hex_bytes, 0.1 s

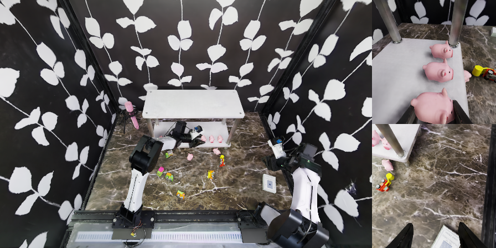R 432 726 362, -18 77 61, 96 1 27, 58. L 115 827 539, 91 37 18, 19 0 -98, 41. Camera 906, 1 78 63, 100 -1 0

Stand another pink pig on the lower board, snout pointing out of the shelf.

8008008008008008005C5800800800800800800930
